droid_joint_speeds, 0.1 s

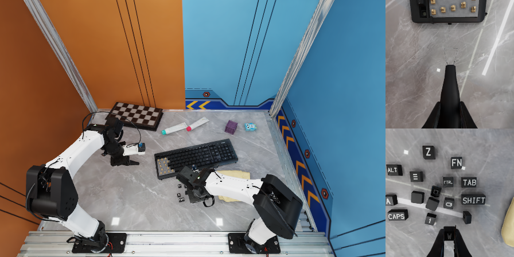R joints 55 89 52 -44 10 39, 182 -90 45, 21 1 -98, 25 -97 4, 14. L joints -7 93 75 -65 9 68, 307 238 121, 6 -17 -98, -97 -23 -2, 23. Camera -124 -59 885, 64 0 -77, 0 -100 0

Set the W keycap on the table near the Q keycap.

[-0.02, 0.04, -0.07, 0.10, -0.03, -0.01, 0.89, 0.00, 0.00, 0.00, 0.00, 0.00, 0.00, 1.00]
